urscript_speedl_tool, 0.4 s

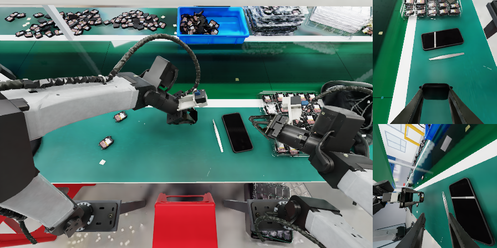R 223 438 213, -64 44 63, 57 82 0, 41. L 23 476 254, 69 73 1, 0 1 -100, 44. Camera 562, 1 91 42, 100 -1 0

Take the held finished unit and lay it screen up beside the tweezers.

speedl(in_tool([0.035, 0.076, -0.067, -0.46, 0.03, -0.15]), a=5) # right
rq_move(144) # right
speedl(in_tool([-0.010, -0.006, 0.032, 0.00, -0.48, 0.01]), a=5) # left
rq_move(255) # left
